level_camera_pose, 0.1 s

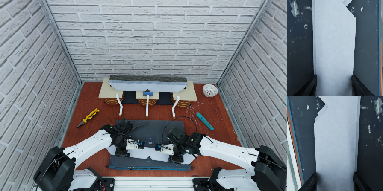R 152 827 251, -30 95 4, 12 -1 99, 59. L -70 827 277, 32 95 -3, -10 1 -99, 59. Camera 890, 1 78 63, 100 -1 0
R538707313470595504512499599059 L482707319532595497490501401059

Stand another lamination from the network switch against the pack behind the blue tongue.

R538701311470595504511500599042 L482701317532595497490501401042
